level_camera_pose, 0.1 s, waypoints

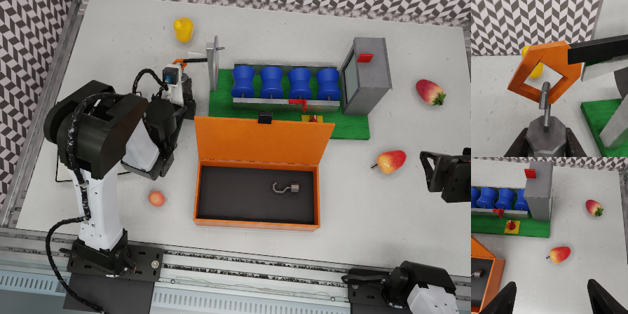R 364 535 194, -5 69 72, 100 0 6, 70. L -124 741 461, 15 20 97, 99 0 -16, 31. Camera 799, 1 94 33, 100 -1 0
R591634299495569572600500506070 L469685365515520597599500484031

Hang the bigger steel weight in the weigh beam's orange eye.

L469685365516521596599499483046
